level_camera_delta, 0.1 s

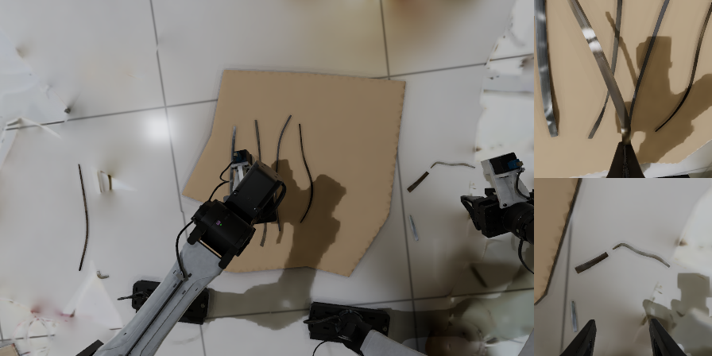R 410 624 -83, -9 97 23, 95 1 31, 49. L -43 654 -102, 20 98 -1, 96 -19 18, 2. Camera 746, -5 100 -7, 100 5 0

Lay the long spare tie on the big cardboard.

L543509509500507498498
